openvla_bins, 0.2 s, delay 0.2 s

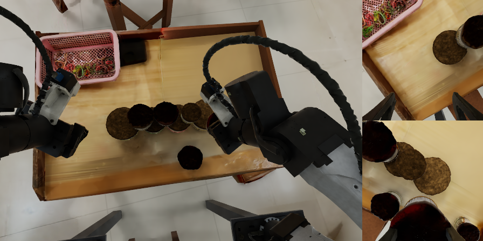R 92 13 528, -29 -4 96, 79 -58 21, 46. L -245 11 470, 6 -6 100, 91 42 -3, 78. Camera 636, 10 -27 -96

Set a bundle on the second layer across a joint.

112 118 126 127 127 116 70 117 132 124 128 127 124 214
